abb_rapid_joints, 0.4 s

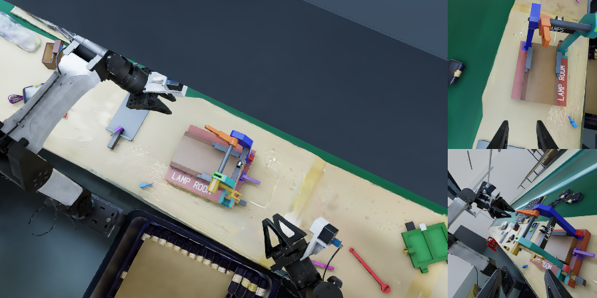R joints 63 55 18 34 7 50, 173 -90 228, 55 83 -4, 52 -38 -77, 47. L joints -6 93 90 -76 37 66, 312 249 224, 9 -61 -79, -97 -22 5, 32. Camera 64 -26 1053, 24 12 -96, 45 -89 0
T_ROB_R: MoveAbsJ [62.9,54.6,18.1,34.3,6.7,49.8], vmax, fine, tool0;
T_ROB_R: g_MoveTo 46.7;
T_ROB_L: MoveAbsJ [-6.5,93.1,90.3,-75.6,36.6,65.8], vmax, fine, tool0;
T_ROB_L: g_MoveTo 32.4;

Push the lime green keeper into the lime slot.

T_ROB_R: MoveAbsJ [39.8,41.8,23.6,-1.4,-24.7,9.7], vmax, fine, tool0;
T_ROB_R: g_MoveTo 47.7;
T_ROB_L: MoveAbsJ [6.8,95.5,77.6,-66.1,23.0,71.6], vmax, fine, tool0;
T_ROB_L: g_MoveTo 32.8;
